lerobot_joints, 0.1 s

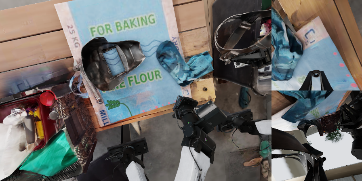R joints -4 116 90 -72 -72 104, 373 -175 181, 3 95 -30, -92 14 36, 10. L joints -54 99 67 -39 -4 68, 234 13 75, 25 -21 -94, -81 48 -33, 17. Camera 432 235 623, -19 -6 -98, -23 -97 10
{"right_j1.pos": -3.9, "right_j2.pos": 115.6, "right_j3.pos": 89.5, "right_j4.pos": -72.0, "right_j5.pos": -72.1, "right_j6.pos": 103.8, "right_grip.pos": 10, "left_j1.pos": -53.8, "left_j2.pos": 98.8, "left_j3.pos": 66.9, "left_j4.pos": -39.3, "left_j5.pos": -4.2, "left_j6.pos": 67.8, "left_grip.pos": 17}

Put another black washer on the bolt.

{"right_j1.pos": -3.9, "right_j2.pos": 115.6, "right_j3.pos": 89.5, "right_j4.pos": -72.0, "right_j5.pos": -72.1, "right_j6.pos": 103.8, "right_grip.pos": 0, "left_j1.pos": -57.4, "left_j2.pos": 96.5, "left_j3.pos": 48.5, "left_j4.pos": -2.7, "left_j5.pos": -11.2, "left_j6.pos": 64.8, "left_grip.pos": 14}
